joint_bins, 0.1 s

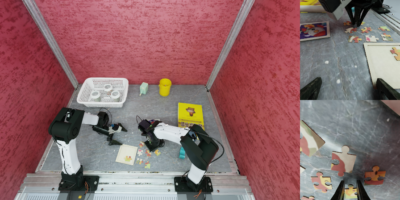R joints 47 99 58 -50 1 13, 191 -98 15, 0 -2 -100, 57 -82 1, 18. L joints -10 117 53 -31 67 95, 258 104 15, -19 -90 -40, -98 21 1, 93. Camera -118 -66 866, 63 0 -78, 1 -100 1

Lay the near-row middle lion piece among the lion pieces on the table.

128 128 127 129 128 128 47 128 128 128 127 128 129 254
